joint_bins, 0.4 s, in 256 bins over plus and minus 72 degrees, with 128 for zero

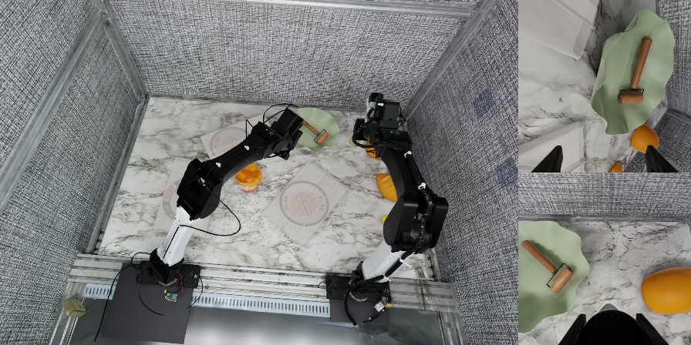R joints 0 102 87 -29 0 -1, 504 -307 203, 73 0 -69, 0 -100 1, 39. L joints -40 130 117 -39 -5 -98, 462 -67 139, 54 -34 -77, 66 -40 63, 65. Camera -139 26 983, 48 1 -87, 7 -100 2

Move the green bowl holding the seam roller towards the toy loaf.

145 151 155 126 128 128 0 138 111 117 124 134 135 182
